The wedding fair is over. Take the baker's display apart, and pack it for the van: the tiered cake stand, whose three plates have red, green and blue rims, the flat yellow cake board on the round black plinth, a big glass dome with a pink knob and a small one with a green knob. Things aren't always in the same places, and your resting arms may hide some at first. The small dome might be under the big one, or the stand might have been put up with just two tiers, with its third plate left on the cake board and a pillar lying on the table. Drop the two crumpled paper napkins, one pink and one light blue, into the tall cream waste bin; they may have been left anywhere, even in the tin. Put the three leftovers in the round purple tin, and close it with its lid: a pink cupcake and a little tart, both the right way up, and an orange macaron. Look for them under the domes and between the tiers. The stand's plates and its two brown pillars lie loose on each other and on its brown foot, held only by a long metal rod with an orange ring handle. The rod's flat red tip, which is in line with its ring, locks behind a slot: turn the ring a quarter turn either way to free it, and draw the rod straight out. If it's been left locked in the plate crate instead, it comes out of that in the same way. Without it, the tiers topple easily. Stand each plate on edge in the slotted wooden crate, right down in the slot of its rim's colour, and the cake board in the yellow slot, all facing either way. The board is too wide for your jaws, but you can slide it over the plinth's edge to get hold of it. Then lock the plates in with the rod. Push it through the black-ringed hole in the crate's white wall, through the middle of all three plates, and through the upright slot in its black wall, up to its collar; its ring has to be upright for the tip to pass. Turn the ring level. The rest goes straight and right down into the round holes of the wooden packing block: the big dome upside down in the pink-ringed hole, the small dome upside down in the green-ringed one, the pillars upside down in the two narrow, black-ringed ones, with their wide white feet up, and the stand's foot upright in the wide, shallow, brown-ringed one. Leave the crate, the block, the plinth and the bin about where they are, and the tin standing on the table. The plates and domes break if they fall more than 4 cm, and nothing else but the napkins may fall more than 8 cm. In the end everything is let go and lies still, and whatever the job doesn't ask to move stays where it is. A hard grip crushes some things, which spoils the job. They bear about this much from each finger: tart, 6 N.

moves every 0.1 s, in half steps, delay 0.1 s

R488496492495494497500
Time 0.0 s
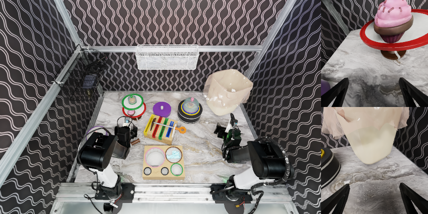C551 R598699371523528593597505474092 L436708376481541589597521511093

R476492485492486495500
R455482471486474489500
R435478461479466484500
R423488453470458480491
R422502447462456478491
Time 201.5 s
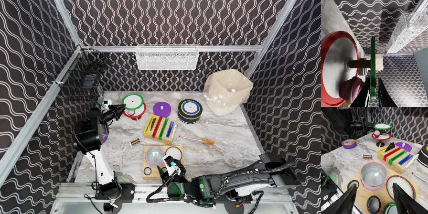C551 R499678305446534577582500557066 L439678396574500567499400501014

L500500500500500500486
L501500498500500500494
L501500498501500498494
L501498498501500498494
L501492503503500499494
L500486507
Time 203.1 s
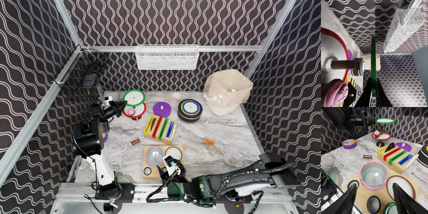C551 R499678305446534577582500557066 L446667395575498566498400499007

L588414452510498495494
L584414454510496495494
L582414458509492494494
L581416459507490493494
L580420461507490493494
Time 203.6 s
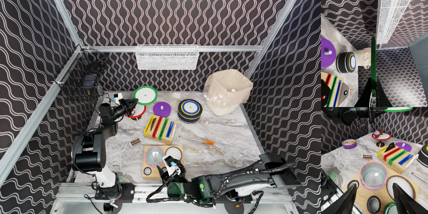C551 R499678305446534577582500557066 L467651385577492563496400492007

L577424466507490493494
L569434471506488494494
L564436475506488494494
L565430477510488495494
L566416478515488495494
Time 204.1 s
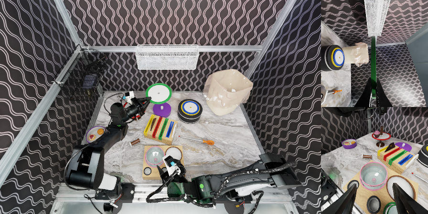C551 R499678305446534577582500557066 L486642378577489562494401491007

L564406482518488495494
L560400481520488494494
L551404483522488492494
L547408485522488492494
L548412488520490494494
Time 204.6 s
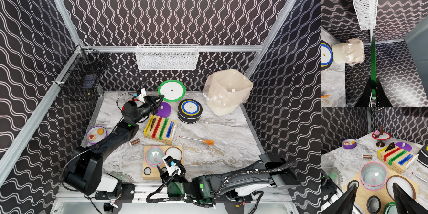C551 R499678305446534577582500557066 L503632374577485562493401486007

L550414492520490494494
L553424496520492499494
L549440501516492501494
L531454503512492503494
L525456506512492503494
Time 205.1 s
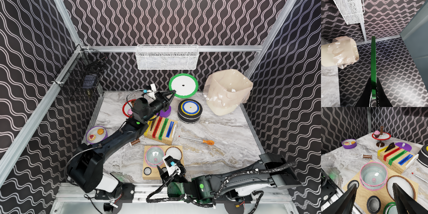C551 R499678305446534577582500557066 L516623372576481562493403478007

L522456507514492504494
L524456504514494504494
L519458500514496504494
L513462501513496506494
L511462502513496506494
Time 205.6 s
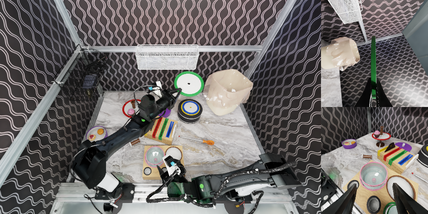C551 R499678305446534577582500557066 L521621374576484563499403475007

L511462502511498505494
L512464500511498505494
L512464500511498505494
L512464500512498503494
L507466500512498500494
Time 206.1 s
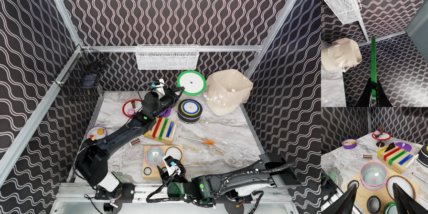C551 R499678305446534577582500557066 L525620375577487563505404474007

L501466498511500498494
L495464497509500497494
L493462496510500495494
L494460494510500495494
L494458494510500495494
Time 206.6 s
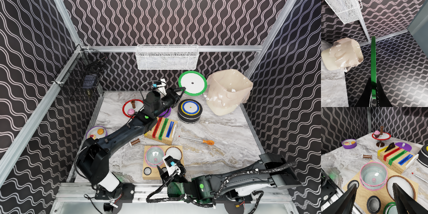C551 R499678305446534577582500557066 L526621375577488563507404474007

L494460494510500495494
L493470496508500495494
L495482497505500496494
L496486495
L497486493
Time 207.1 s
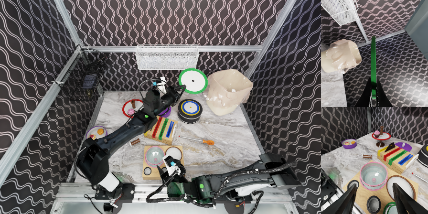C551 R499678305446534577582500557066 L526618375576486563506404471007

L496486495
L496488495
L497490498
L498492496
L498494496
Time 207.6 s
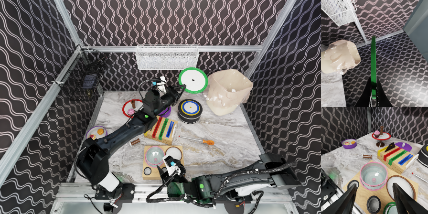C551 R499678305446534577582500557066 L526617375576484563505405470007

L498496496
L497496498
hold
hold
L502504501
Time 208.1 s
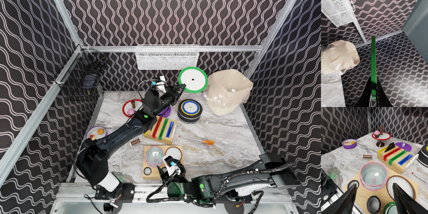C551 R499678305446534577582500557066 L525616374576483563505405469007

L502504501
L502504501
L500504500
L500504500
L502504501
L513506509501498513494
L525508516504498524494
L530514527505496537494
L536536537503496547494
L533572545498494558494
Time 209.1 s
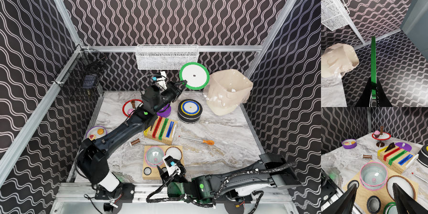C551 R499678305446534577582500557066 L527609376576484562512408462007

L528596549493494567494
L517606547490494567494
L507604545490492567494
L498602539491492566494
L490602541490492563494
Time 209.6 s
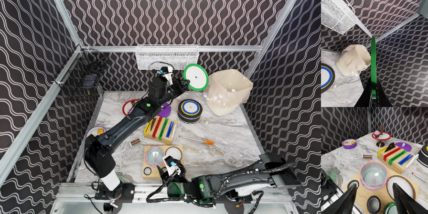C551 R499678305446534577582500557066 L530616381576507564541417462007

L484602540489492562494
L478602538490492560494
L476598534489494557494
L473596530489494555494
L473592528488494552494
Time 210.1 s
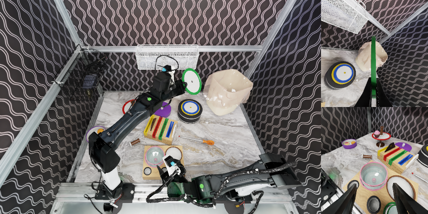C551 R499678305446534577582500557066 L527625385569528567563432463007

L472590525486494551494
L470590521487496549494
L466590519487496549494
L462592514485496550494
L462590514485496550494
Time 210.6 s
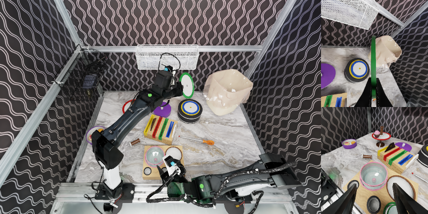C551 R499678305446534577582500557066 L522633387560544567578447465007

L461588508486496548494
L458590506484496547494
L456590502483496549494
L455588500483496549494
L452588493481498547494
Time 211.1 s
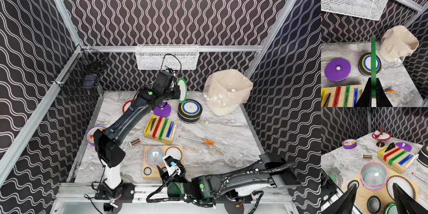C551 R499678305446534577582500557066 L517640387549557566587464467007

L449588486479498548494
L449586479479498548494
L446584473479498548494
L446584463478500545494
L445582453476500544494
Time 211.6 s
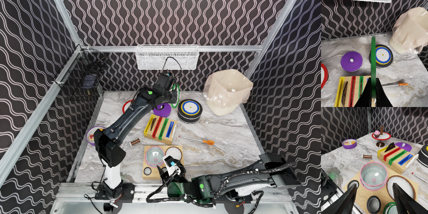C551 R499678305446534577582500557066 L510647384536569563593480469007

L444578440474500540494
L444566428473500538494
L448550421477502533494
L451540425479502529494
L456540439481500526494
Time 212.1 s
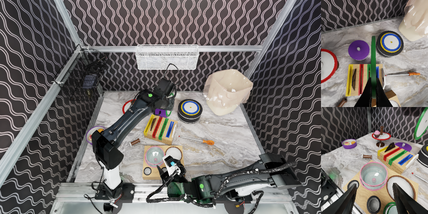C551 R499678305446534577582500557066 L504654375526579556595490470007

L461540446480500523494
L465544451481500521494
L467544452481498521494
L468540453483498520494
L470536457484498518494
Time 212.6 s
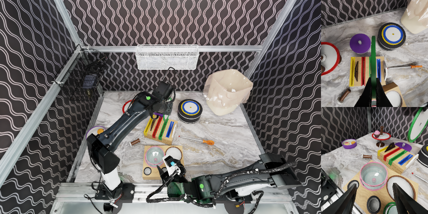C551 R499678305446534577582500557066 L501655369523582553595493469007

L469534459484498518494
L467536459484496518494
L468536461484496518494
L470536466484496518494
L473534471485496516494
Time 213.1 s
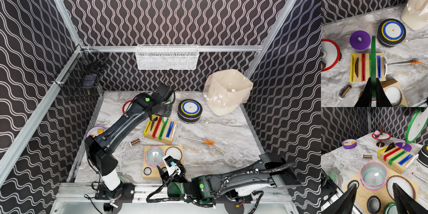C551 R499678305446534577582500557066 L500655366523583551595494468007

L473534475485496516494
L475532477487496516494
L476532478487498516494
L476532478487498516494
L478530479489498514494
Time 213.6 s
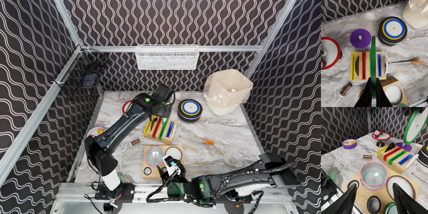C551 R499678305446534577582500557066 L499657365520584550595495469007

L482522484491498511494
L488514490493498507494
L493506496
hold
hold
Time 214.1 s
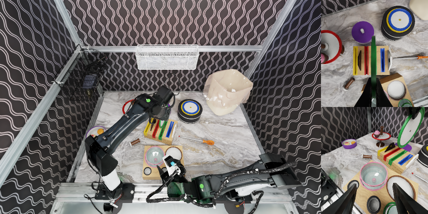C551 R499678305446534577582500557066 L496659362515588546595499470007

L502498504
L502498504
L502498504
L502498504
L502498504
L502498504
L503498502
L502498504
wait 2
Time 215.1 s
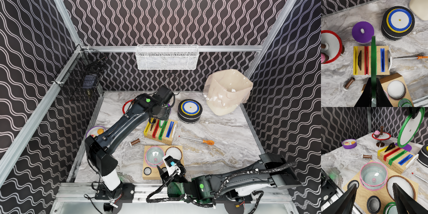C551 R499678305446534577582500557066 L497659362516587546595499470007

L502504501
L502506501
L502506501
L502516501
L502528501
L502542501
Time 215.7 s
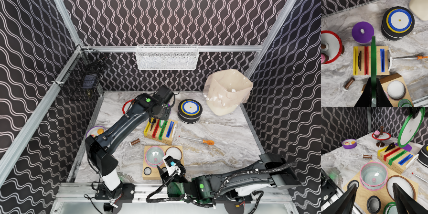C551 R499678305446534577582500557066 L497660362516587546595499470007

L502550501
L503536502
L504520505508500495494
L504510505509500494494
L503506502509500494494
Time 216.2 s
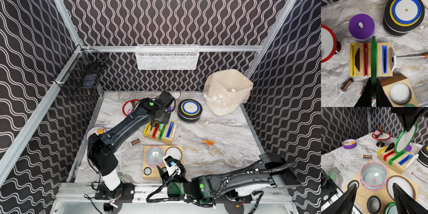C551 R499678305446534577582500557066 L497670363513589543595501470007

L502500501509500494494
L500498500509500494494
L499494497509500494494
L499496497508500495494
L499498497508500495494
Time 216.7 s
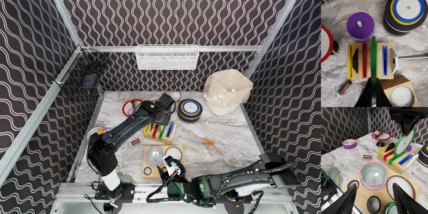C551 R499678305446534577582500557066 L497673363513589543595500470007

L499496497506500494494
L498492496506500494494
L498486496506500494494
L498486496506500494494
L498486496506500494494
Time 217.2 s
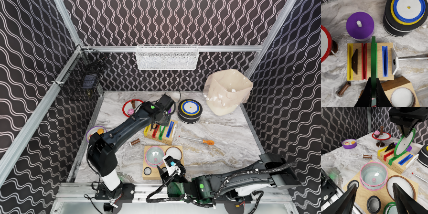C551 R499678305446534577582500557066 L497674363514589544595500470007

L497486493506500494494
L498488496505500496494
L501492498
hold
L502504501
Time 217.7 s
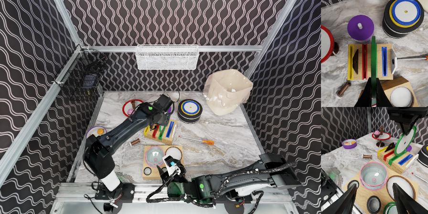C551 R499678305446534577582500557066 L497672363516587546595498470007

L501504498
L501504498
L501504498
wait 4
L497508501
L497512501
L497516501
L499514502
L501514503
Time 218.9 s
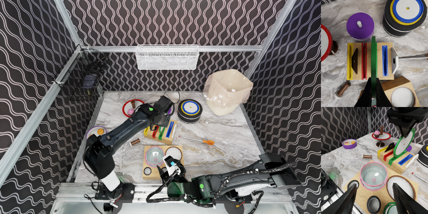C551 R499678305446534577582500557066 L496675362515588545595499470007

L501512506
L501506506
L502498504
L502494504
L501494503
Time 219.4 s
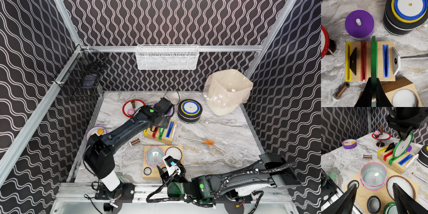C551 R499678305446534577582500557066 L497677362515588545595499470007

L501494503
L501494503
L499496502
L499496502
L499496502
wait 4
L500504500
L501512498
L501520498
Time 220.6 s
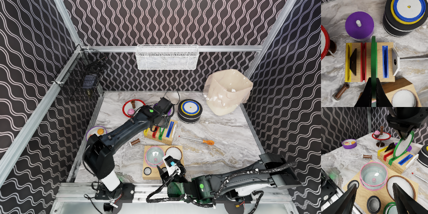C551 R499678305446534577582500557066 L497677363516587546595499470007

L503524499
L503526502
L503528502
L503528502
L503528502
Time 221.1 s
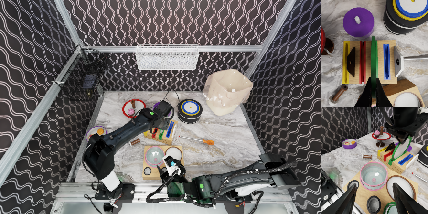C551 R499678305446534577582500557066 L496683362515588546595499470007

L505518503
L503510502
L502506501
L500506500
L500506500499500502514
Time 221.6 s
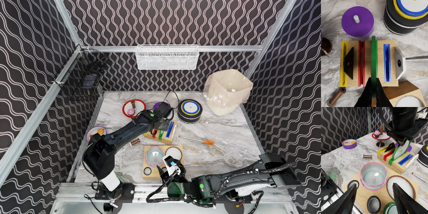C551 R499678305446534577582500557066 L497684363516587547595499470007

L501508498499500502514
L501508498499500502512
L499508497
L498510496
L498508496
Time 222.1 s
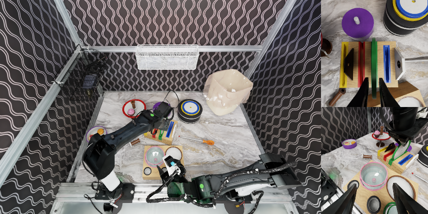C551 R499678305446534577582500557066 L497684363516587547595499470019

L497496491
L495484485
L492464476
L490442472
L488426474
L487422480
L478434483498494499500
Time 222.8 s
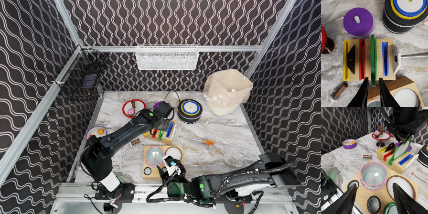C551 R499678305446534577582500557066 L496677359516587547595499470019

L471446486494492501500
L464450493493488503506
L457452501494484501506
L442454513492478502511
L433460519492474502509
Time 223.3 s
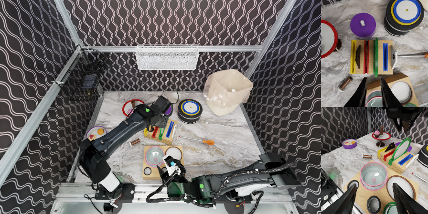C551 R499678305446534577582500557066 L492668359514587547597498475029

L427468524489472502513
L425482528486470503509
L422494533483468504513
L421502535483468504509
L420508536482468502513
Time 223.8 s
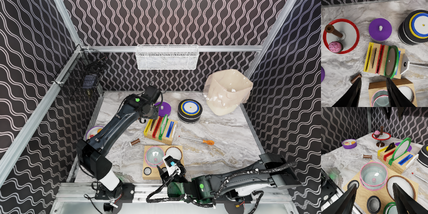C551 R499678305446534577582500557066 L478662367504589546600498495050

L418512538483468501509
L446510525486478500505
L447516523485478497509
L446518525485476497509
L435524534486474496511
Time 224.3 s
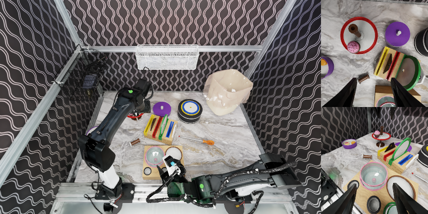C551 R499678305446534577582500557066 L465663374496591541599499513067

L430530535486472496507
L439536532486476496505
L450536530487478494500
L467528522490486493500
L475528520492488495500
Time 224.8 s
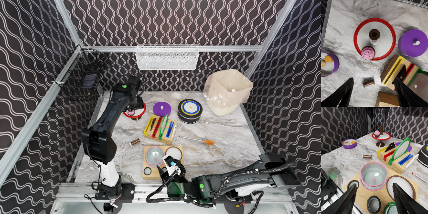C551 R499678305446534577582500557066 L452669381489593535596500529074

L481524519494490494500
L481526521496492495500
L485524519496492495500
L489526517496494495500
L491530513496496495500
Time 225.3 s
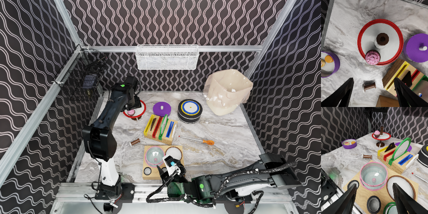C551 R499678305446534577582500557066 L449671383488593534594500533074

L492532512496496495500
L491536511493496496500
L493534510493498496500
L492534512493498496500
L493532507493498496500
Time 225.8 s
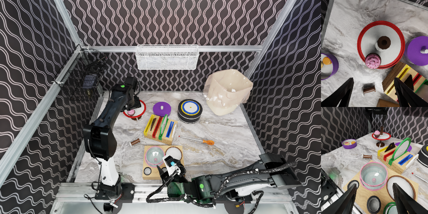C551 R499678305446534577582500557066 L448674385488593535594499534074

L495528504493498496500
L496524502493498496500
L497522501493498496500
L497520501492498497500
L496520500491498496500
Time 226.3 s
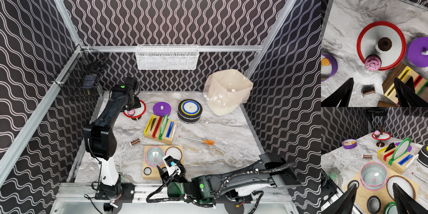C551 R499678305446534577582500557066 L448675386488593535594499535074

L497518498492500497500
L499510497
L500498496
L500498496
L500498496
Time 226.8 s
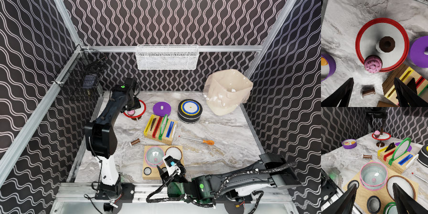C551 R499678305446534577582500557066 L448678386489594532594499535074

L499496497
hold
L500496500
L499496502
L501496503
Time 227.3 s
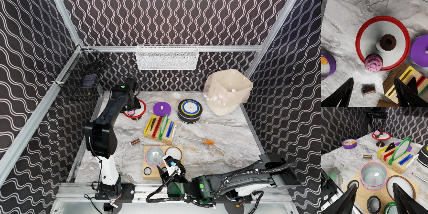C551 R499678305446534577582500557066 L448678386489595531594499535074

L501496503
L501496503
L498504506
L496512509
L493532515
L491546521
L493550519
L494552517
L496546517
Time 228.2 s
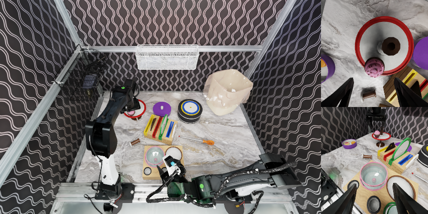C551 R499678305446534577582500557066 L447682388489594531594499535074

L496542517
L497540515
L497540512
L496538509
L496538509
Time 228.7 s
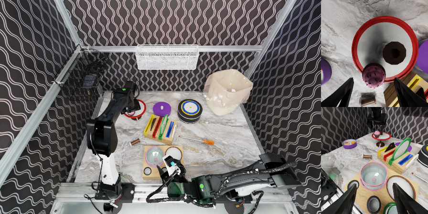C551 R499678305446534577582500557066 L446687390489594532594499535074

L496538509
L498534506
L500530504
L499524502
L499522502
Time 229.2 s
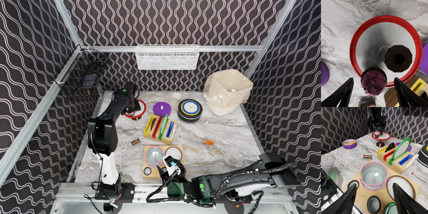C551 R499678305446534577582500557066 L446689391489594532594499535074

L498522499
L498522499
L498520499
L499512502
L501504503
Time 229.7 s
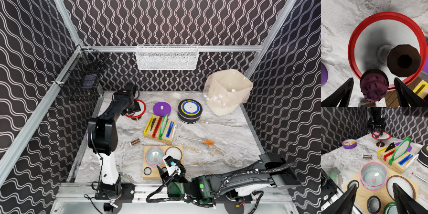C551 R499678305446534577582500557066 L445692391489594531594499535074

hold
hold
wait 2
L501498498500498500495
L501500498500498500495
L500500500500498500494
